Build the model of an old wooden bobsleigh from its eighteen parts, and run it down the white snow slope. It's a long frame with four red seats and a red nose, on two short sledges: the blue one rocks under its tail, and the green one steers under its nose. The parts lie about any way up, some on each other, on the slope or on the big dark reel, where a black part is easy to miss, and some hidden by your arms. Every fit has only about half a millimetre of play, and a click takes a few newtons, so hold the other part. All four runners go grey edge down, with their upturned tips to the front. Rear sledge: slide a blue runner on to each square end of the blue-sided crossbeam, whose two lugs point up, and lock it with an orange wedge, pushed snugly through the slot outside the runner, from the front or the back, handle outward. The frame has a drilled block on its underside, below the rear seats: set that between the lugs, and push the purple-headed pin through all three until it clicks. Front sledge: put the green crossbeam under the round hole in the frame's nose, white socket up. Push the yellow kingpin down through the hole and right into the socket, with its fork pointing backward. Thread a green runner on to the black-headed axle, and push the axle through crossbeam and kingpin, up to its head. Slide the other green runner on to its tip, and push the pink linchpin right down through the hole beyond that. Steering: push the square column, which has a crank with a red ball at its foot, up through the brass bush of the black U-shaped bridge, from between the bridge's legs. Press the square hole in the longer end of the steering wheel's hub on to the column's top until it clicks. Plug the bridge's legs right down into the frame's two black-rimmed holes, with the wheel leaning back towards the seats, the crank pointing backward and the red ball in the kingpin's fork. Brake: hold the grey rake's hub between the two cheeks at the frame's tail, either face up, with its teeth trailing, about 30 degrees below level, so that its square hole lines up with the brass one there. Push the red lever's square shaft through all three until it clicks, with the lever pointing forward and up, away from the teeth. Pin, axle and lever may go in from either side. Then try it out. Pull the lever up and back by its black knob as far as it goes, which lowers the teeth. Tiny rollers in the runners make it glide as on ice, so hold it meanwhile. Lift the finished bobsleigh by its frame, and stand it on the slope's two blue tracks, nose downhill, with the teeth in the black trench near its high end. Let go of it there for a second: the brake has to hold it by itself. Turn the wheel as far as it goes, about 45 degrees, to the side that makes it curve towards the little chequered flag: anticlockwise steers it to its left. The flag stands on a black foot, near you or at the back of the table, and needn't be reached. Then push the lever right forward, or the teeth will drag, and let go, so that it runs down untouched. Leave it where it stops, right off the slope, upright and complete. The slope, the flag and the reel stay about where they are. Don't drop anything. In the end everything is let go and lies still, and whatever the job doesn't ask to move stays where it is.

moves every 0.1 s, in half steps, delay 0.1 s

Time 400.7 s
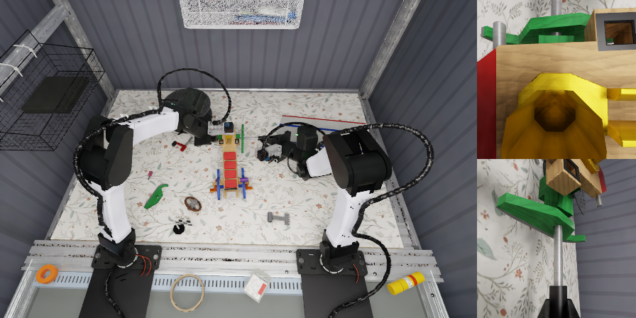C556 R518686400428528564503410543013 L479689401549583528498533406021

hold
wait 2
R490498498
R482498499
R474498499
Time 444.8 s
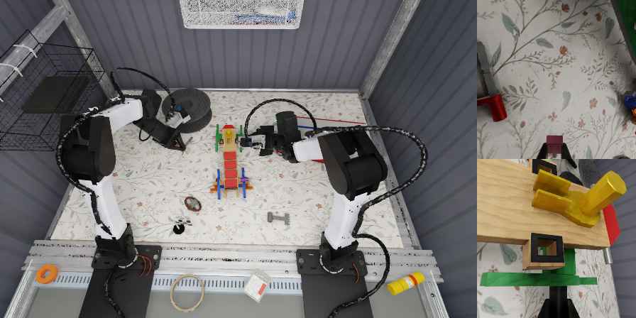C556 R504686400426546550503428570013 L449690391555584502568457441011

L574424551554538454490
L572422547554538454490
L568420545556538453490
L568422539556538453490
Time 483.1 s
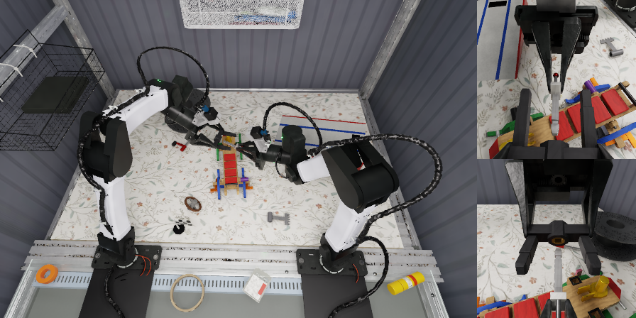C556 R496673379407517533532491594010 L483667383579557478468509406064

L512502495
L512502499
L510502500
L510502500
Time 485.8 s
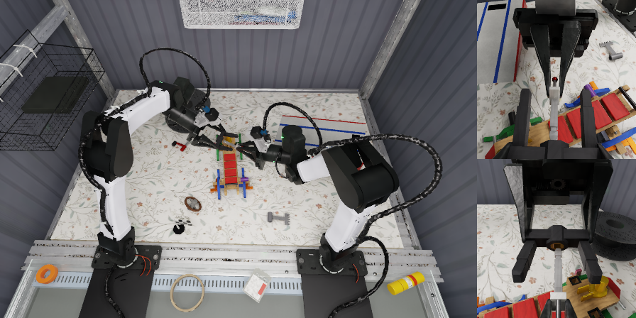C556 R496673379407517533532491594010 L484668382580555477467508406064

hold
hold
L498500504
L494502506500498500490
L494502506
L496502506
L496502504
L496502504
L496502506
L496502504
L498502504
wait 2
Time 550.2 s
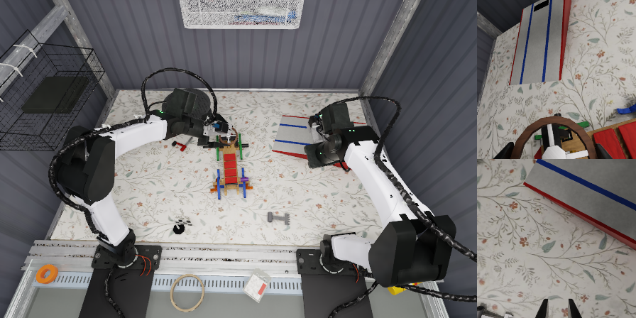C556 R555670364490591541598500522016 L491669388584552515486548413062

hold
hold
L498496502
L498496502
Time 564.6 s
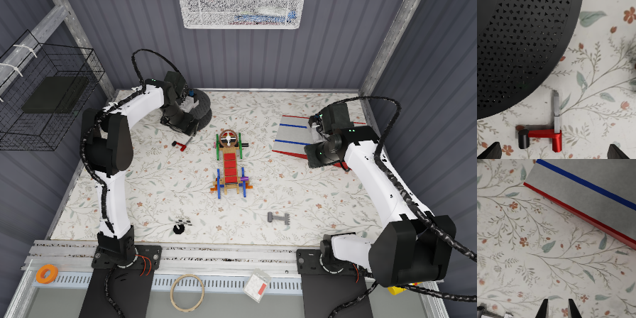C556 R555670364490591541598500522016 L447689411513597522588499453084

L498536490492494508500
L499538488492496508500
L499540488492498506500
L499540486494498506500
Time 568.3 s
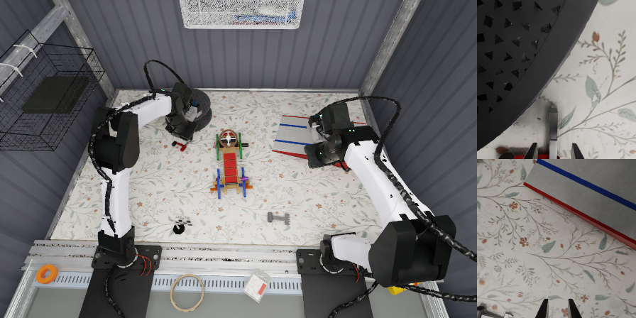C556 R555670364490591541598500522016 L448701410508598518589501455027

L502520510
L502522508
L502516508
L502514506
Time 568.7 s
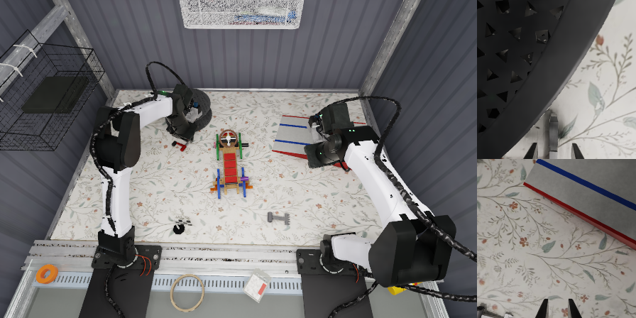C556 R555670364490591541598500522016 L448703410508598518589501455027

L502508506
L500506506
L500506506
L500506504
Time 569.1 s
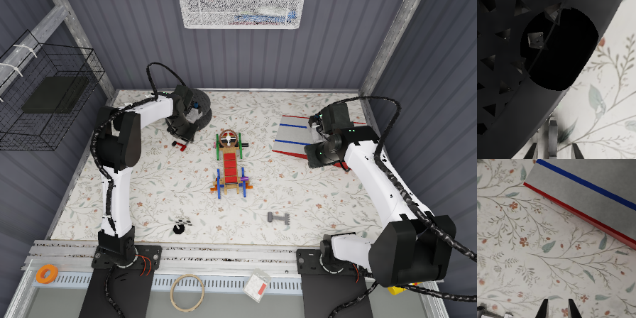C556 R555670364490591541598500522016 L448704411508598519589501455027

L500506504
L500504502
hold
hold
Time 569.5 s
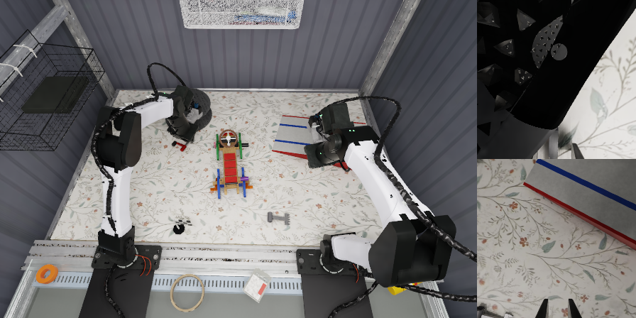C556 R555670364490591541598500522016 L448705411508598519589501455027

hold
hold
L498500500498500500473
L498500500500500500473
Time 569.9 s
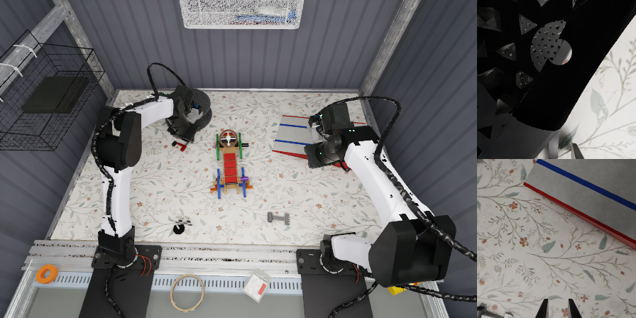C556 R555670364490591541598500522016 L448705411508598519589501455018

L500500500500500500490
L500500500500500500494
L500500500500500500494
L500500500500500500494
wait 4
R500502500500500500517 L500484500
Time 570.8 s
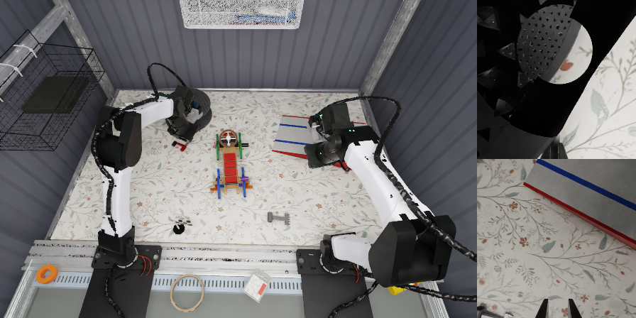C556 R555670364490591541598500522016 L448705411508598519589501455006

R500500500500500500517 L500470498
R494498506502494494509 L500460492496498496494
R486496511506486490500 L499450486494496492494
R479492523511478479500 L503442480491494486494
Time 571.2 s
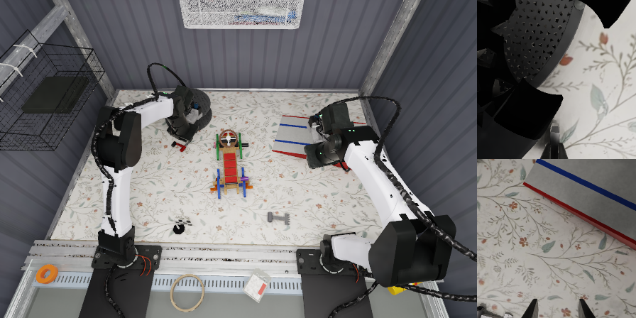C556 R555670364490591541598500522032 L448705410508598518590501455006

R471484533515470473500 L511438471489492482494
R468478541519466469500 L512430465487490479494
R468472545523466467500 L514420465487486475494
R466468546524464465500 L514414463487484475494
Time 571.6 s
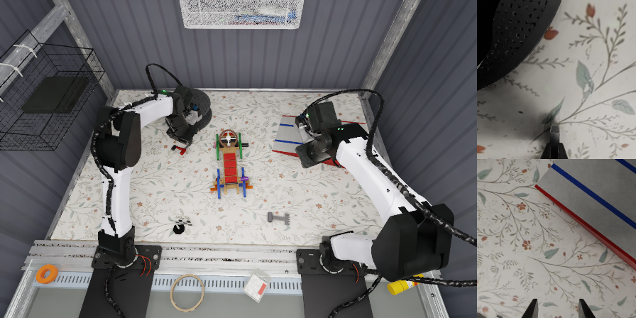C556 R550670367494590543592488538032 L449703405511599508591493459006

R464468546526464465500 L514414461487484473494
R460466546526466465500 L514416457485484473494
R458464544528466465500 L516416455483484473494
R454462540528466465500 L518418455483482473494
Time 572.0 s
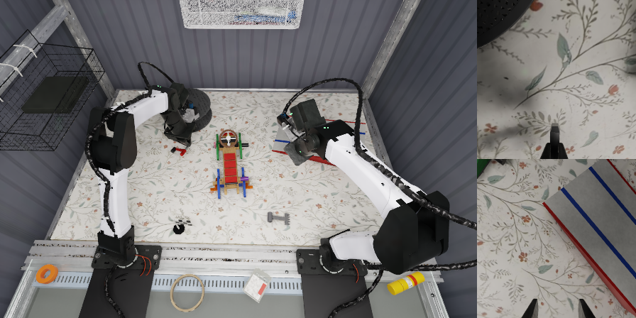C556 R543668372498586551579470553032 L450697399520598501593481467006

R452460538528466465500 L520418455483480475494
R448462534526466465500 L526420455483480475494
R447464530526468463500 L530422455481478475494
R445466525524468463500 L532428457481474475494
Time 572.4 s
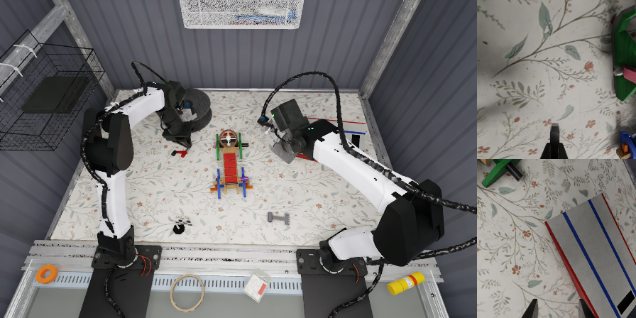C556 R534664376501581559560453564032 L453691393528596493593471478006

R445466521522468463500 L534428458481472475494
R445468517522468463500 L536432460481470477494
R445470513522466463500 L536436460479468477494
R446474506520466463500 L538444460475466479494
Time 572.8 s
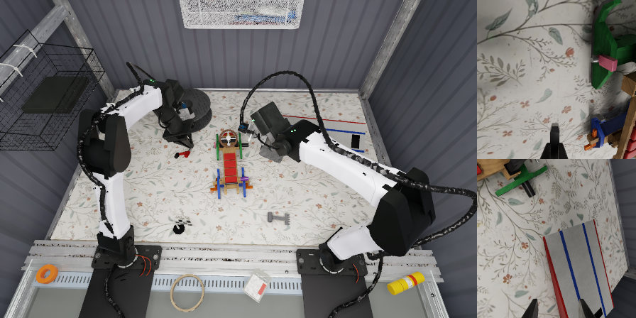C556 R524662377502576565537439570032 L456686390537592489592462494006

R446476502518466463500 L540452458473466479494
R446476500518468463500 L544456456471466481494
R446480496516466463500 L544458458471466481494
R448484492516468461500 L546458464471464481494
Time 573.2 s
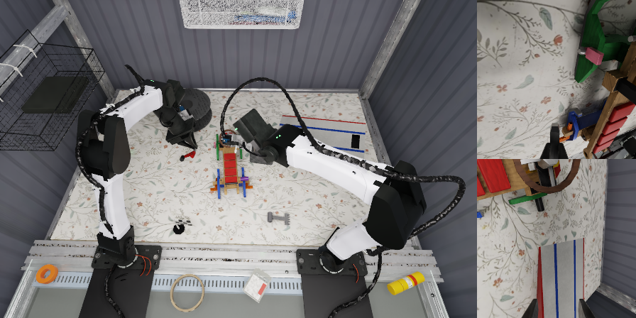C556 R515661375501572570511431571032 L461684386544589486590458514007

R450486490514468461500 L547460466471464483494
R451488488514468461500 L549464470473462483494
R453488486514466461500 L551464472473462485494
R455490482514466459500 L551466474473462485494
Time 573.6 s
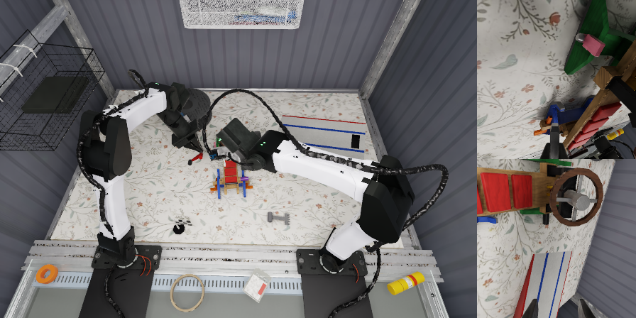C556 R507662373500569572488428569032 L466684383549586482585459533007

R455492482512466459500 L551464478473462485494
R455492480512468459500 L549464476471462485494
R457494478514468459500 L549464474469462485494
R459496476514468457500 L549464474469464485494
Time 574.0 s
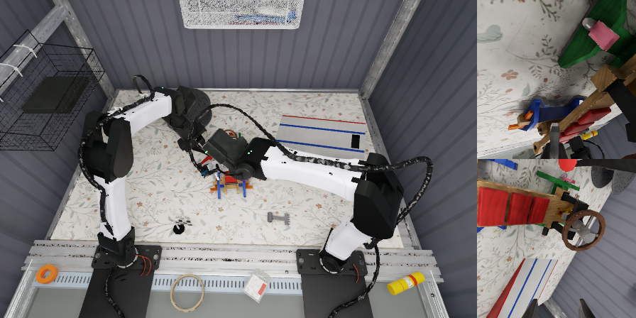C556 R498663368498567575459431560032 L472685380554582480575464556007

R463500476514468457500 L547464472469464485494
R475494487513478469500 L537462478477474485494
R480494491513480471500 L533460478479476487494
R480494493513482473500 L531458481479478487494
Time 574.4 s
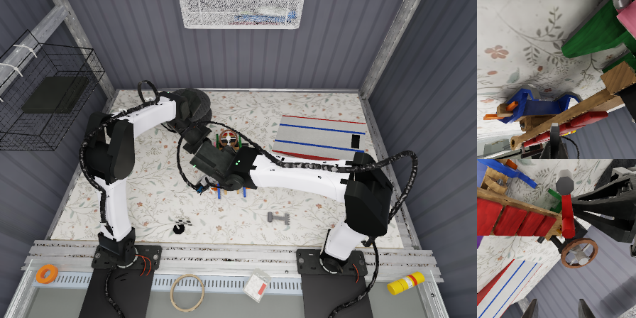C556 R491664363496565576439438549032 L478685378558579479565472571007

R480494493511486477500 L527460481483484487494
R480498497511486479500 L525462479483486487494
R484498503511488481500 L523462479485488489494
R488498505509490484500 L521464479487490489494
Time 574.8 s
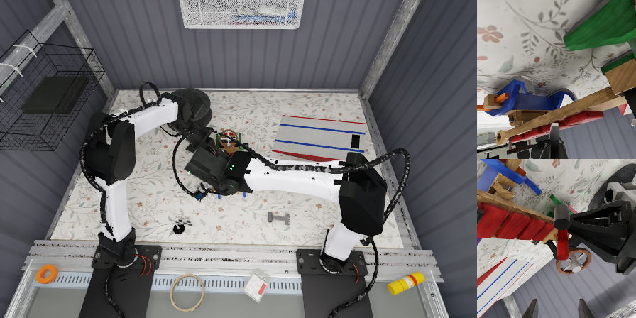C556 R489665362496564577430443543032 L480685377560577478558476578006

R492502510509494488500 L517462481491494488494
R497502514508498492500 L513462483493496488494
R499502518508500494500 L511460485495498488494
R505506520506502494500 L511462485497500488494
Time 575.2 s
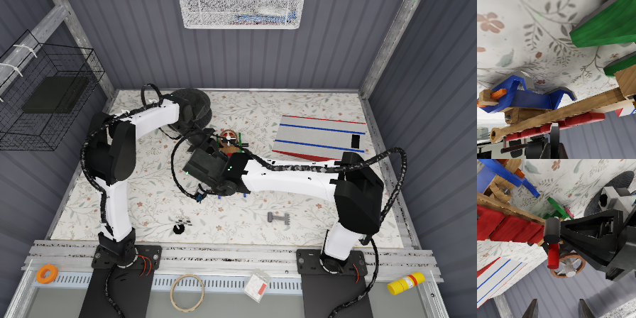C556 R486666363494562578425446538032 L481685376561576478555480581006

R505506516506502494500 L509462486497500488494
R509504514506502494500 L507466486500500490494
R508504510506502494500 L505478488498500494494
R510506508504504494500 L502492492
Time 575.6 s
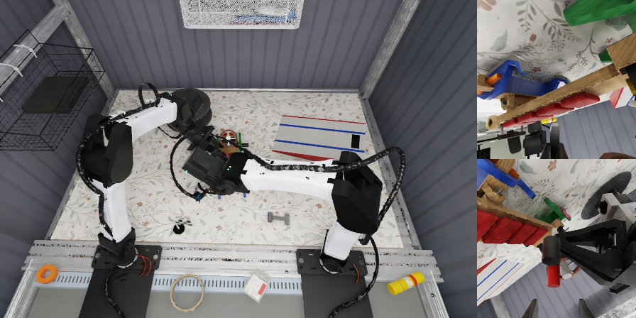C556 R486666364494562579425445537032 L482681376564573478553477582007

R512506507504504494500 L500504496
R512506507504504494500 L498506498
R512506507504504494500 L498506500
R510506504502502494500 L498506500
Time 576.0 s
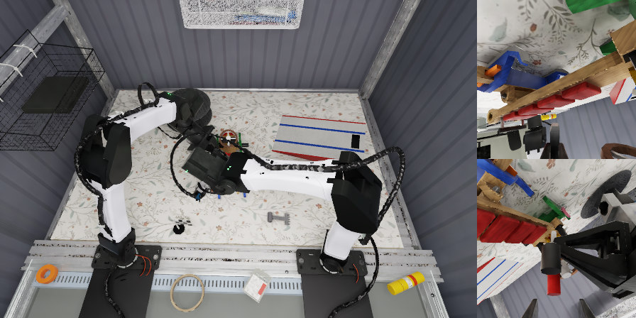C556 R486666364494561579425445537032 L483679374566572478553477582007

R506506502 L500506502
R502502500 L500506502
R502502500 L500506502
L500506502
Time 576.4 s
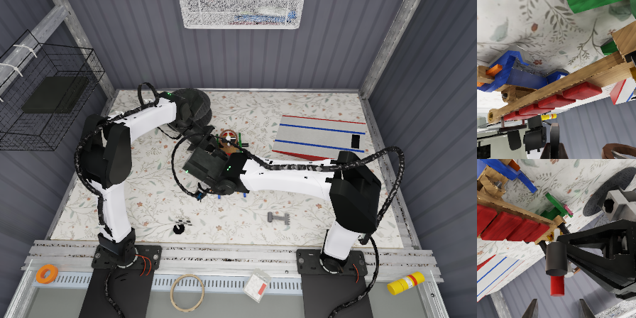C556 R487666365496560580424446537032 L483679374566572477553477582007

L500506502
L500506502
L500506502
L500504502
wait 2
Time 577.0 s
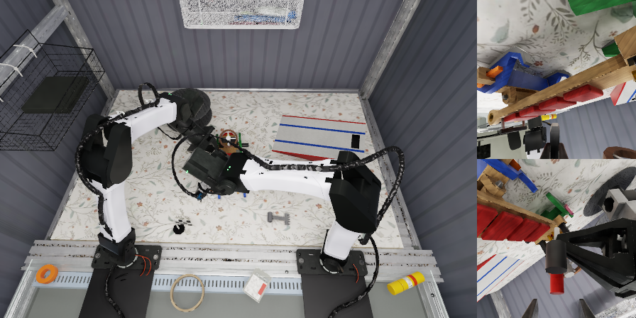C556 R487666365496560580424447537032 L483680374565572477553478582007

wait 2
R502504506
R503506512
R501508514
R497506512
R490506508
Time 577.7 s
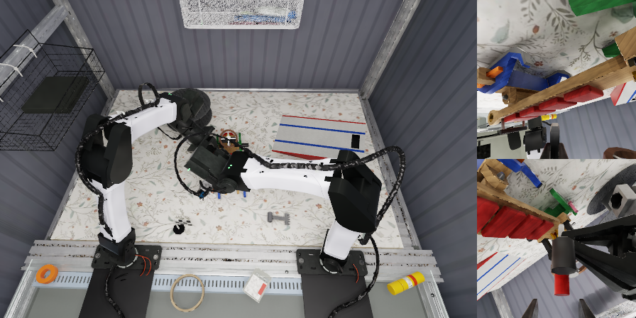C556 R488667366498560580423448538032 L483680374565572477553478582007

R488508509
R488508511
R488510511
R488510511
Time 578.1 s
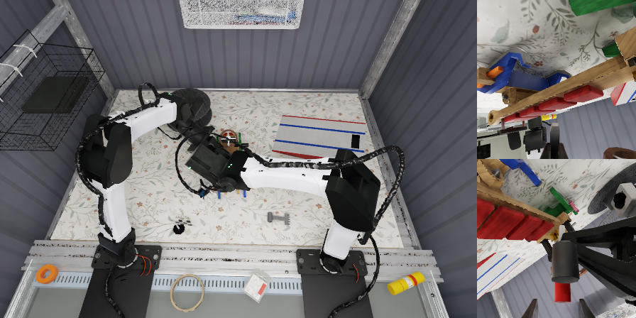C556 R489668368499560580423448538032 L483680374565572477553478582007

R486510511
R486510511
R486508511498496504500
R486508509500496504500
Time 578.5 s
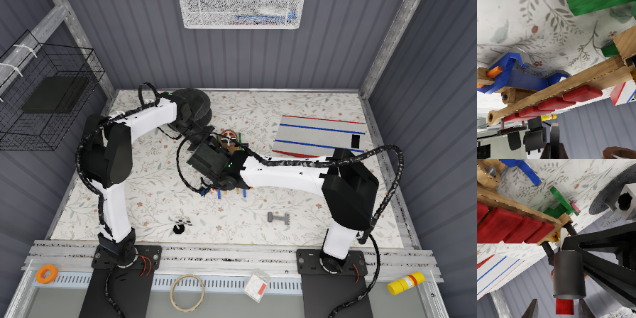C556 R489670370499560580423448538032 L483680374565572477553478582007

R486506507500496504500
R486504503498496506500
R486502503498496506500
R488500501498498506500
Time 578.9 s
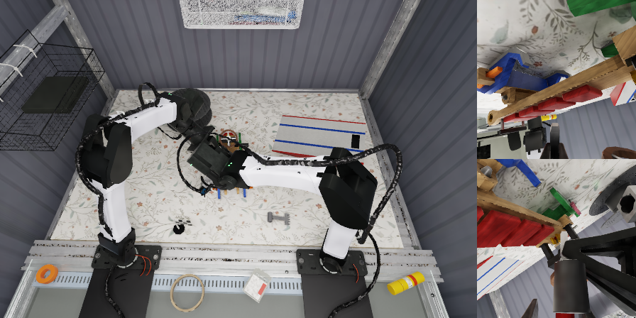C556 R488671371499560580423449537032 L483680375565572477553478582007

R488500501
R488500501
R488500501
R492498500
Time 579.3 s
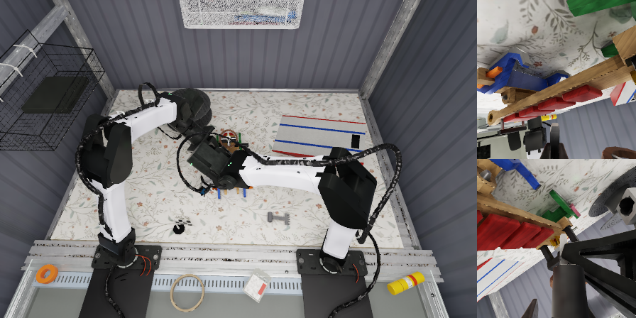C556 R488671371498560580423448537032 L483680375565572477553478582007

R494496500
R496494500
R498496500
R498496500
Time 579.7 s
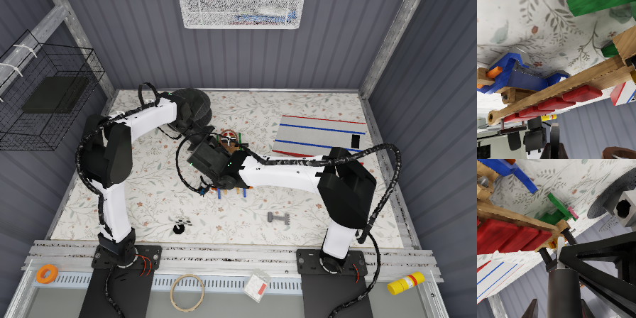C556 R487671371497561579423448537032 L483680375565572477553478582007

R498494500
R498496500
R498496500
R498496500
R498496500
R498496500
R498496500
R500496502
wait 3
R500498500500500500468
R500500500500500500468
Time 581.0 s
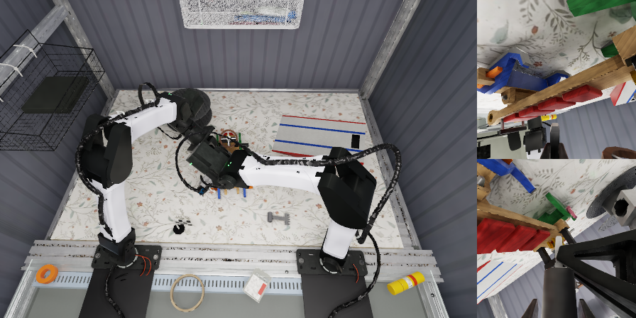C556 R487671371497561580424447537022 L483680375565572477553478582007

R500500500500500500488
R500500500500500500489
R500500500500500500489
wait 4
L500500500500500500523
L500500500500500500523
L500500500500500500517
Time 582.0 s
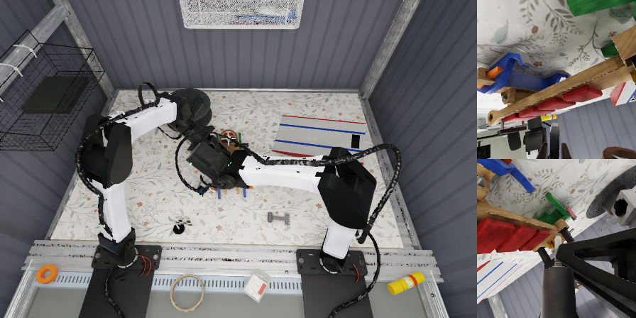C556 R487671371497560580424447537012 L483680375565572477553478582011

hold
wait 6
L488490505
L476480509
L468472511
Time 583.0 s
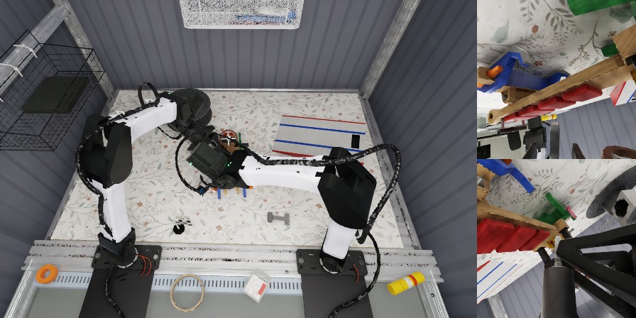C556 R487671371497560580424447537012 L483679375565572477553478582028

L464470512
L460472508
L462472504
L462474502
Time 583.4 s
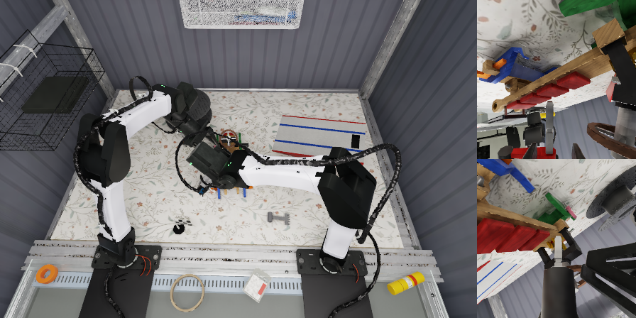C556 R487671371497560580424447537012 L480675377565573478553477582028

L464472502
L474482499
L482492497
L490502494
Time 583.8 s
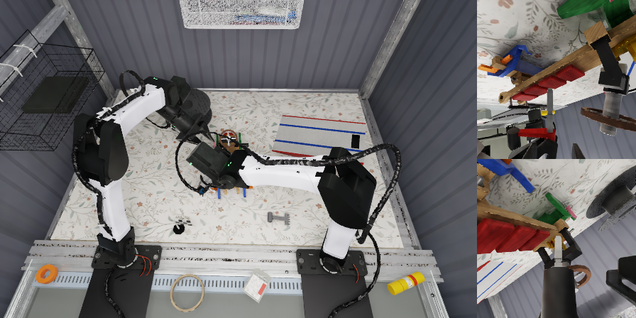C556 R487671371497560580424447537012 L475670378565573479553477582028

L492502496
L492500500
L492500500
L494500500
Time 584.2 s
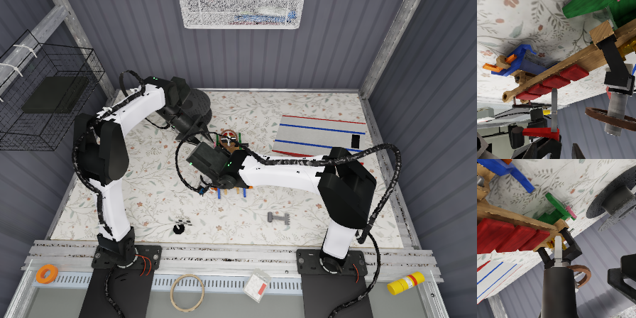C556 R487671371497560580424447537012 L475670378565573477553478582028

hold
hold
hold
hold
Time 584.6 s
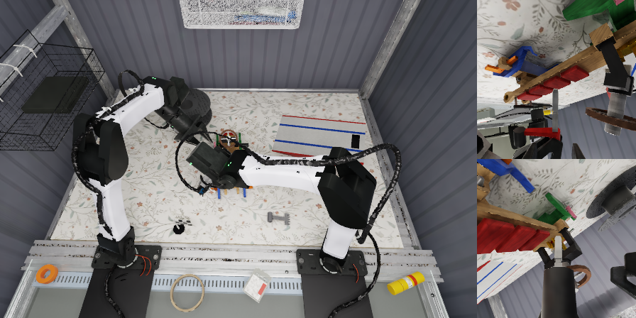C556 R487671371497560580424447537012 L474670378565573477554477581028

R498498494500496498490 L494492500502502498500
R493498488498494498490 L488484503504504498500
R504492490492494500490 L494488496508514498500
R516486495486494503490 L506494492514524497500
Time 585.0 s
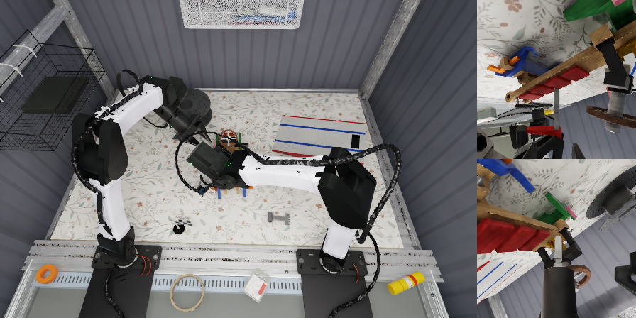C556 R487671371496561579424447537012 L473669378565573477554476581028

R536474500480498509490 L519510483518534501500
R554462504477502517490 L525520481522540505500
R568456507475508523490 L529522481526546509500
R570460503475510525490 L527522483531548511500
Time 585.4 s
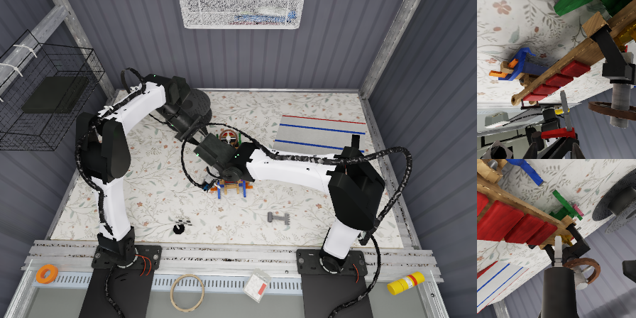C556 R492669372495567574426447543013 L475670377562574474565470570028

R574476507477518525490 L523516487534544508500
R577492513479526523490 L520514489534542506500
R558500507485522519490 L512508495528530505500
R560506507487526519490 L514504499530530505500
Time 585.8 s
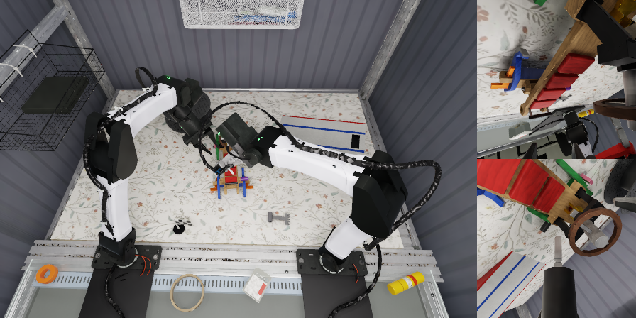C556 R504664377495573568439443556013 L479672374555578471578463551028

R566504509489530521490 L518502501532530503500
R556506503491524516490 L516500503528526503500
R568510505491530516490 L520498503532528501500
R574514503489532519490 L522496505534530500500
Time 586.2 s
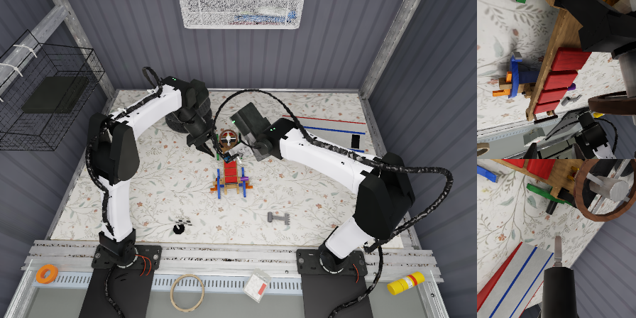C556 R513663381499575567454441566013 L481673372551581471584460536028

R558514497491524514490 L518496507530524501500
R568512499491530516490 L522494505534528500500
R572514495491532520490 L522492507536530500500
R584516494491538522490 L528490505540536498500
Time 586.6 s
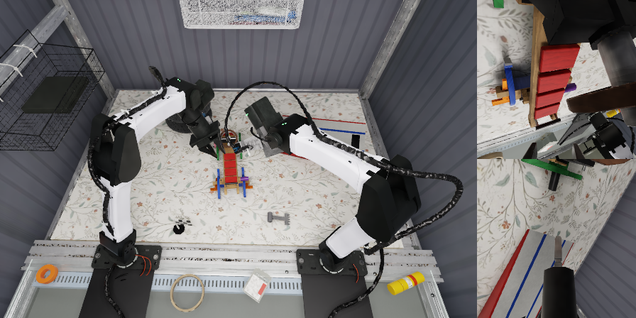C556 R523664383504577564470440574013 L484674371548583472587457522028

R596516494491544524490 L532486505542538498500
R588514490493544524490 L532486507544538496500
R583516486493544526490 L532484507544538496500
R577512482495542526490 L534490504542538496500
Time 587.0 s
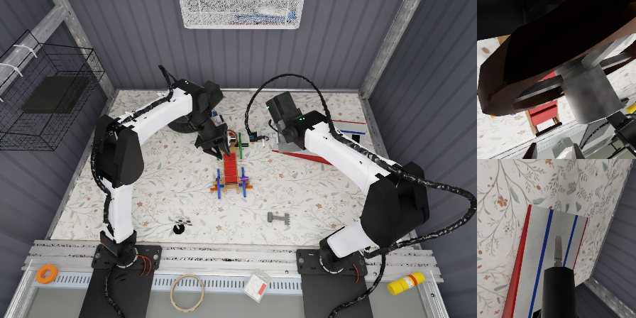C556 R537665385510578561492439579013 L487674370545586474589454503028

R573508483497542528490 L536492500540538498500
R569504479499542530490 L540494498538538498500
R567504479499542530490 L542496496538538498500
R565504475499542530490 L544502496536536498500
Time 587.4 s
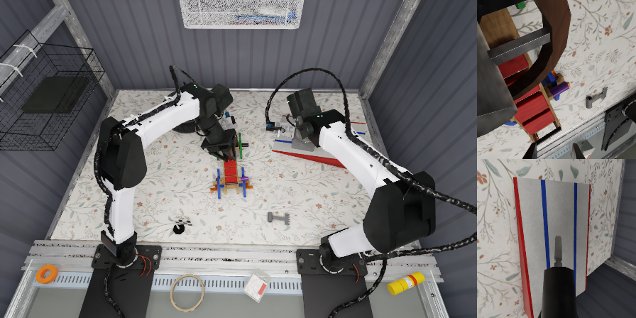C556 R551664385516580559522439577013 L493675367541588477586454478028

R561506473501542530490 L544506496534536500500
R557504471501542530490 L544512496532536501500
R555502469503542530490 L546516494532536501500
R553500470505544532490 L546520492530538501500
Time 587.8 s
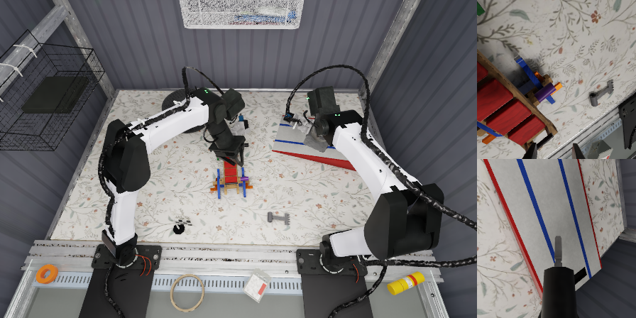C556 R563662383519580557547442567013 L498676363537591479580458458028

R553498468507544532490 L548522490530538501500
R550500466507542532490 L548522490530538501500
R548500466507542532490 L547520488530538501500
R544502464507542532490 L547518488532538499500
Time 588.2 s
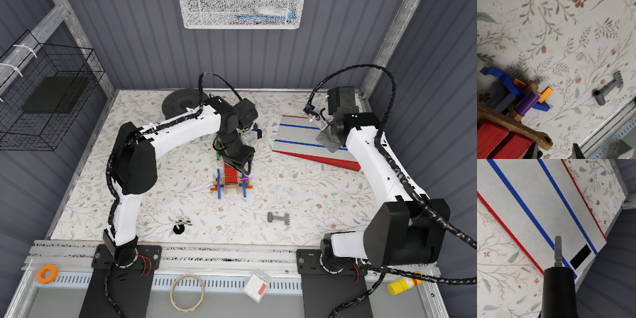C556 R572660381522580556566445552013 L503680359532592479573462443028

R542502464509542532490 L547518488532536499500
R540502462509542532490 L547518486530536499500
R540502460511542532490 L547522484530536499500
R536502460511540532490 L547522484530538499500
